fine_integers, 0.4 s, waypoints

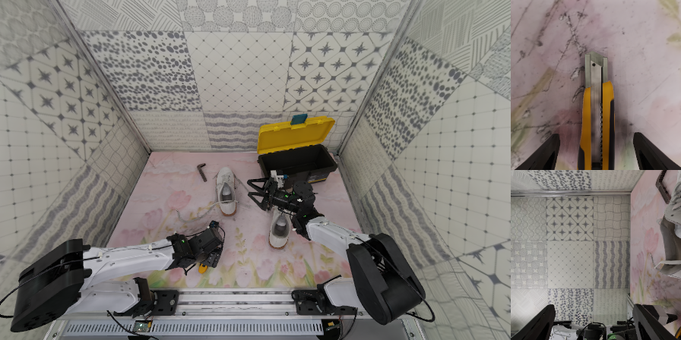R 318 -52 246, 38 92 -2, -2 -1 -100, 78. L 164 116 22, 30 -11 -95, -35 -94 0, 73. Camera -43 -61 800, 63 -1 -78, 0 -100 1
31757,-5235,24630,-15604,3258,-2955,7788,16439,11580,2209,30010,-5355,4941,7286

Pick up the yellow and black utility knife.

31751,-5202,24619,-15606,3254,-2922,7786,16285,11574,684,29883,-5278,5156,7313
